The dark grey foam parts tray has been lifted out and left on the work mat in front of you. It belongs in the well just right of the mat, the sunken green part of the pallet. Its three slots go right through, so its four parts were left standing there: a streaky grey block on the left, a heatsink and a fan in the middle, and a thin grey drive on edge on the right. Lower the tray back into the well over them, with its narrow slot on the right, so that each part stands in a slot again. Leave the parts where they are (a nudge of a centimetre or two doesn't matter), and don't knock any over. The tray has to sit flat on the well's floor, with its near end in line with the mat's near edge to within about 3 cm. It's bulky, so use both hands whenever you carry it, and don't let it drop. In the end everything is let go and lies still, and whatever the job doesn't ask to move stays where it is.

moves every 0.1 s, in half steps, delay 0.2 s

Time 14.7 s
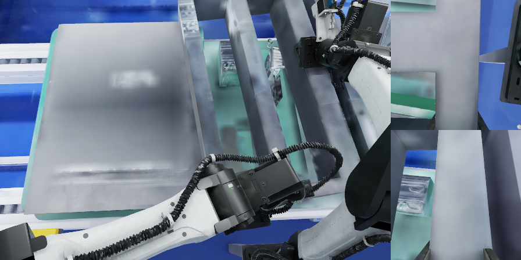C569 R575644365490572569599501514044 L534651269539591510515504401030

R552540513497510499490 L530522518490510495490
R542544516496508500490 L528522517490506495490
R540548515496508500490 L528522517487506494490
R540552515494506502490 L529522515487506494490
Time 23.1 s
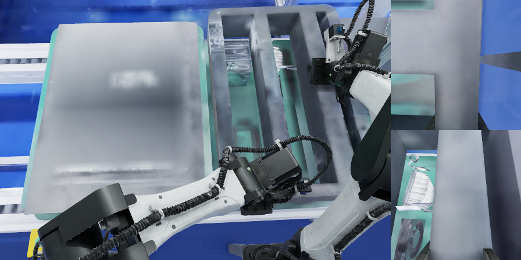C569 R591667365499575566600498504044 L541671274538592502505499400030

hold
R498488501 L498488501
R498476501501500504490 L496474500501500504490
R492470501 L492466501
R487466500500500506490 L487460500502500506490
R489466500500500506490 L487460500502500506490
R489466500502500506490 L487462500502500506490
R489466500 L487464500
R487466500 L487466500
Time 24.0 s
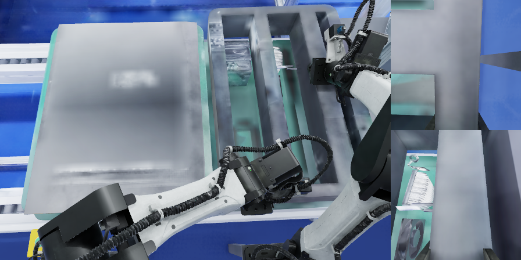C569 R592667365498575566600499504044 L541670274538593501505499400030

R488466502 L487468500
R490466502 L490470502
R494466500 L490470502
R496468501 L490474502
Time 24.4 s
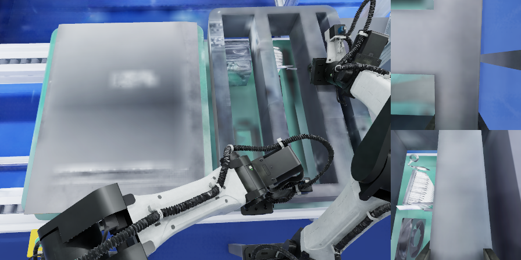C569 R592667365498575566600500504044 L541669274537593501505499400030

R496470501 L493480503
R497478503 L495488504
R498492505 L497496503
R497502503
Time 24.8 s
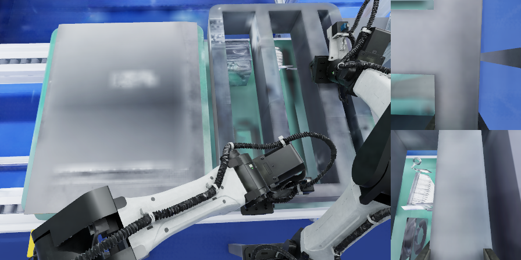C569 R591663365498575566600500503044 L540666274536593501504500400030

R497506503 L496504501
R497506503 L496504501
R491506504 L492504501
R486506503500500504490 L487502500500498504490
R486510503 L487508500
R493514503 L492512501
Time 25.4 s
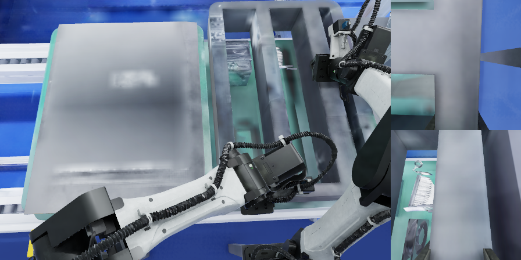C569 R591662365498574567600500503044 L540665274536593502505500400030

R496520501 L494520500
R498526501 L496526500
R498530501 L496528500
R498534501 L496534500
R498542501 L496540500
R498544501 L496542500
R500550500 L496548500
R499558498 L495552498
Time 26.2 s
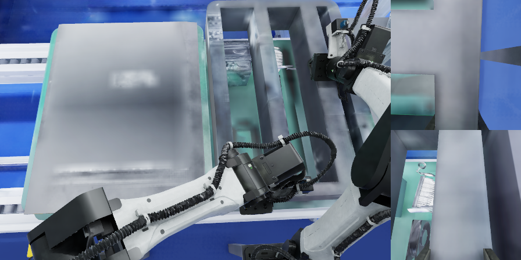C569 R590662365497574567600501504044 L539665274535593503505501400030

R499560496 L495552498
R499566496 L495554498
R500570496 L496556495
R500572496 L496558495
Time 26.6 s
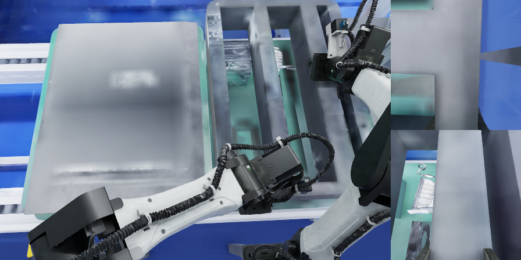C569 R590662366497573568600501504044 L539667275536593504505502400030

R500576496 L498560494
R500582496 L498564494
R500582496 L498564494494500502490
R500586496 L498566494494500502490
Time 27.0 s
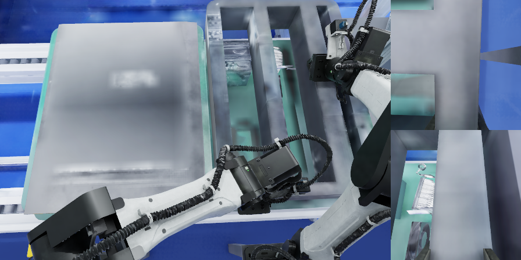C569 R590663366497573569600501504044 L539668275536593504505503400030

R500588494494500502490 L499566492494500502490
R502586493494500502490 L499564492493500503490
R502586493494500502490 L499566492493500505490
R502586493494500500490 L499566492493500503490
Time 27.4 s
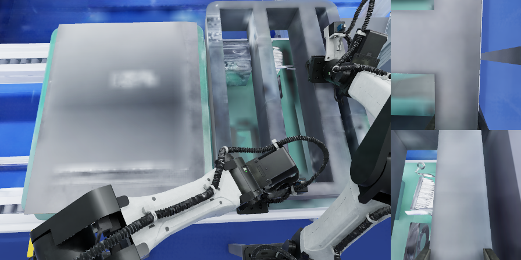C569 R589665366497572569600501504044 L539670275536593505505503400030

R501584491494500500490 L498566490493500503490
R501584491494500500490 L498566490493500503490
R501584491494500500490 L498568490493500503490
R501582491494500500490 L500566489493500503490
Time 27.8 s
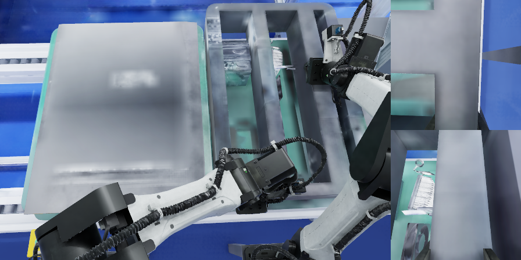C569 R589668366496572569600502504044 L539673276536593505505503400030

R502584489494500500490 L498566488493500503490
R502584489493500498490 L498568488493500503490
R502582489493500498490 L498566488494500502490
R502582489493500498490 L498568488494500500490
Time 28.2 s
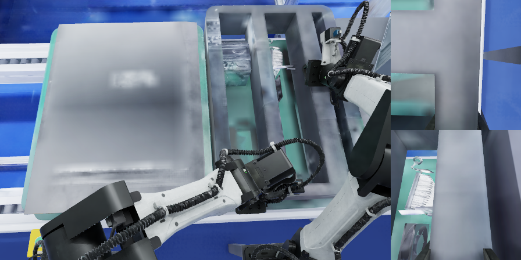C569 R589670367496572569600502504044 L539675276535593505505503400030

R501584487493500498490 L497568486494500502490
R501582487493502498490 L497566486493500503490
R503586484493502498490 L497568486493500503490
R503586484493502498490 L497568486493500503490
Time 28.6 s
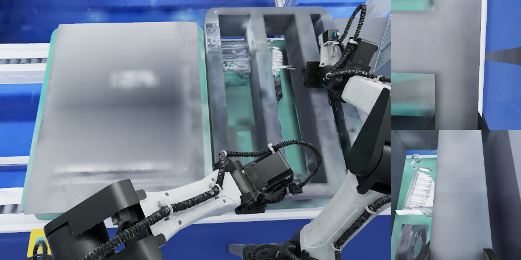C569 R589672367496572569600502504044 L539678276536593505505504400030

R503584484493502498490 L497568486493500503490
R501584487493502498490 L497568486493500503490
R503582484493502498490 L497568486493500503490
R503580484495502498490 L497566486493500503490
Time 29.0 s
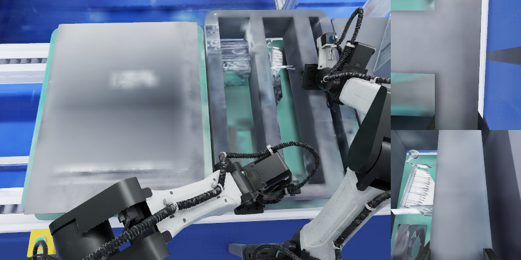C569 R589675367495572569600503504044 L539680276535593505505503400030

R503580484495502498490 L496568484492500501490
R503582484495502498490 L496568484494500500490
R503580484495502498490 L496566484494500500490
R503574484495502498490 L497560486494500500490
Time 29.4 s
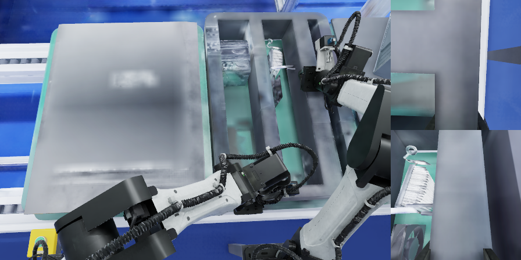C569 R589678367495572569600503504044 L539683276535593505505503400030

R503568484493502498490 L497554486493500503490
R503564484493502498490 L496550484493500503490
R503564484495502498490 L496550484493500503490
R503564484495502498490 L496550484492500501490
